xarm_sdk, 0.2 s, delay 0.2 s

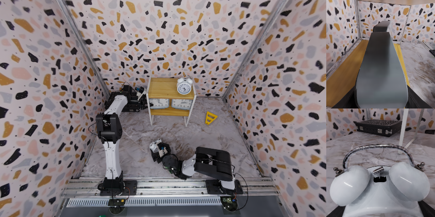R 224 93 44, 79 55 -26, 57 -82 0, 81. L 486 133 216, 6 -99 -16, -99 -7 9, 64. Camera -57 66 791, 64 -2 -77, -1 -100 2
right.set_servo_cartesian([223.5, 92.6, 43.7, 179.6, -74.7, 35.2])
right.set_gripper_position(737)
left.set_servo_cartesian([486.3, 133.2, 216.3, 149.1, -79.5, -55.3])
left.set_gripper_position(580)

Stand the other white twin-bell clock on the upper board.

right.set_servo_cartesian([223.0, 88.1, 59.3, 173.2, -72.1, 40.8])
right.set_gripper_position(564)
left.set_servo_cartesian([479.4, 152.4, 215.0, 150.0, -77.7, -54.9])
left.set_gripper_position(581)
